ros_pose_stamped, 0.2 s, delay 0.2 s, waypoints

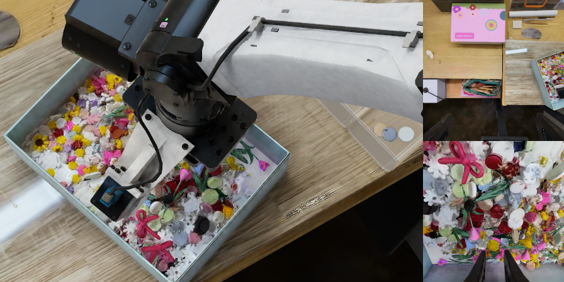R 308 -39 34, 6 2 -100, 93 36 7, 22. L 273 278 312, 46 2 -89, 2 -100 -1, 95. Camera 58 74 844, 27 -15 -95, -50 -87 0
right_pose: {position: {x: 0.3079, y: -0.0395, z: 0.0342}, orientation: {x: 0.565, y: 0.824, z: 0.025, w: 0.022}}
right_gripper: {position: 0.0224}
left_pose: {position: {x: 0.2731, y: 0.2782, z: 0.3125}, orientation: {x: -0.972, y: -0.009, z: -0.237, w: 0.006}}
left_gripper: {position: 0.0946}

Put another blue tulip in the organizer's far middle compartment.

right_pose: {position: {x: 0.3079, y: -0.0395, z: 0.0262}, orientation: {x: 0.565, y: 0.824, z: 0.022, w: 0.020}}
right_gripper: {position: 0.0228}
left_pose: {position: {x: 0.2730, y: 0.2782, z: 0.3126}, orientation: {x: -0.972, y: -0.009, z: -0.237, w: 0.006}}
